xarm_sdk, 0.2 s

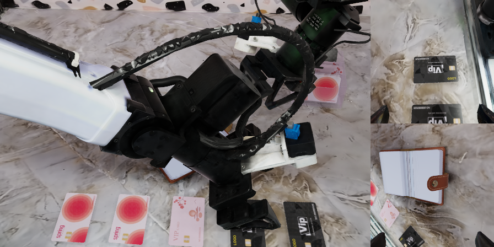R 308 -112 101, -13 48 -87, 53 -71 -47, 90. L 139 -115 86, -1 -71 -70, -100 1 1, 89. Camera -120 -14 517, 67 4 -74, 5 -100 -1
right.set_servo_cartesian([307.9, -111.8, 100.5, -151.5, -9.2, 31.6])
right.set_gripper_position(843)
left.set_servo_cartesian([138.7, -114.7, 85.9, 179.5, -45.3, -90.3])
left.set_gripper_position(835)

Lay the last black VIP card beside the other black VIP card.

finish()
